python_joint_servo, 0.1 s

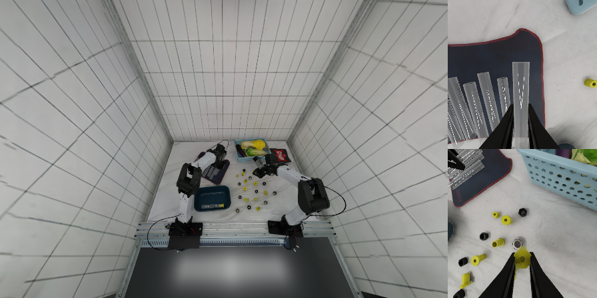R joints 17 94 57 -27 -22 -18, 353 -165 75, 33 46 -82, 60 -77 -19, 21. L joints -25 119 93 -47 2 3, 416 101 62, 24 -14 -96, -49 -87 1, 18. Camera -126 69 923, 64 0 -76, -1 -100 0
right.servo_j([0.304, 1.645, 1.001, -0.465, -0.392, -0.310])
right.gripper.move(0.021)
left.servo_j([-0.442, 2.083, 1.623, -0.829, 0.027, 0.061])
left.gripper.move(0.018)

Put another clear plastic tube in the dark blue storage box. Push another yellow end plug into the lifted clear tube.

right.servo_j([0.338, 1.586, 1.021, -0.445, -0.563, -0.070])
right.gripper.move(0.005)
left.servo_j([-0.380, 1.916, 1.470, -0.758, 0.182, 0.288])
left.gripper.move(0.005)
